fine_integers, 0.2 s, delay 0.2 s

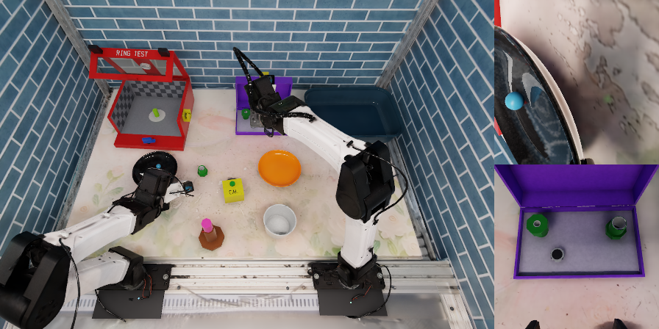R 459 -78 174, 67 -1 -74, -2 -100 0, 43. L 266 276 40, 67 21 -72, -69 -19 -70, 4. Camera -118 -8 833, 51 -1 -86, -1 -100 1
45879,-7817,17420,29293,-281,11259,4349,26627,27567,4007,-19542,14773,-5762,388

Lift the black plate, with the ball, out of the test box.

45874,-7834,17389,29285,-280,11244,4214,26819,28017,2836,-19532,13753,-5978,0
